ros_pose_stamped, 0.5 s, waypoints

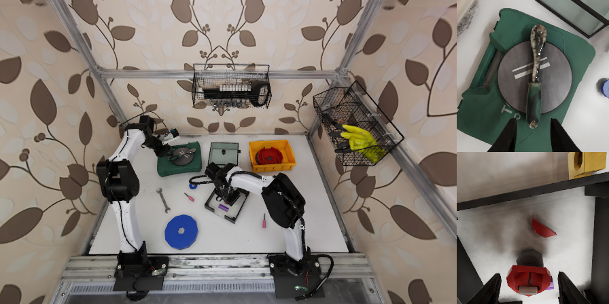R 274 -36 45, 8 -2 -100, -65 -76 -3, 61. L 496 258 130, 26 -39 -88, -85 -53 -1, 36. Camera -121 -35 885, 63 -1 -78, -1 -100 0
right_pose: {position: {x: 0.2744, y: -0.0355, z: 0.0446}, orientation: {x: -0.936, y: 0.349, z: -0.041, w: 0.003}}
right_gripper: {position: 0.0615}
left_pose: {position: {x: 0.4964, y: 0.2585, z: 0.1297}, orientation: {x: 0.850, y: -0.469, z: 0.212, w: 0.112}}
left_gripper: {position: 0.0361}

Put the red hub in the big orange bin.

right_pose: {position: {x: 0.2748, y: -0.0351, z: 0.0452}, orientation: {x: -0.936, y: 0.349, z: -0.041, w: 0.004}}
right_gripper: {position: 0.0617}
left_pose: {position: {x: 0.5013, y: 0.2547, z: 0.1285}, orientation: {x: 0.836, y: -0.487, z: 0.219, w: 0.128}}
left_gripper: {position: 0.0369}
